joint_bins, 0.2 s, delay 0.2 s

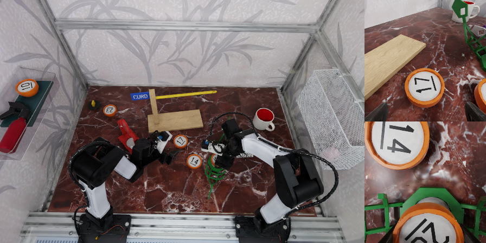R joints 22 93 53 -40 -14 -50, 268 -155 46, 8 30 -95, 96 -29 -1, 68. L joints -30 106 25 61 16 6, 331 57 64, 64 -69 -34, -74 -68 0, 87. Camera -146 6 945, 57 0 -82, 2 -100 1

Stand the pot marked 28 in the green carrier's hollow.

128 131 126 133 128 128 154 128 128 128 128 128 128 235
